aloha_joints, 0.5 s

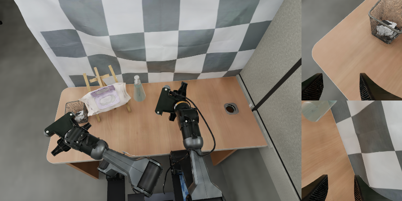R joints 2 45 -38 0 39 -69, 238 -142 239, 78 4 -62, 59 -34 73, 31. L joints 58 38 -38 -1 59 16, 92 308 194, 31 48 -82, 72 -69 -13, 45. Camera -186 -31 913, 52 -1 -85, -6 -100 -3
[1.011, 0.671, -0.658, -0.020, 1.030, 0.288, 0.45, 0.042, 0.777, -0.668, 0.002, 0.684, -1.197, 0.31]

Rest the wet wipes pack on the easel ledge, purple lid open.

[1.011, 0.671, -0.658, -0.020, 1.030, 0.288, 0.44, -0.011, 0.743, -0.626, 0.015, 0.645, -1.230, 0.32]
